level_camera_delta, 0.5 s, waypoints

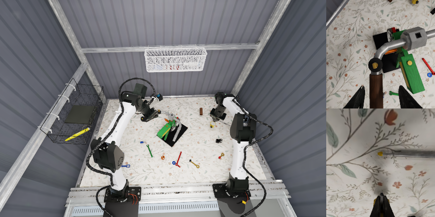R 379 855 580, -2 100 -2, 83 1 -56, 5. L -60 649 497, 46 83 30, 56 0 -83, 49. Camera 898, -1 77 64, 100 1 0

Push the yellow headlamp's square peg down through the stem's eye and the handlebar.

R419367461503535546495 L563401435545534456501
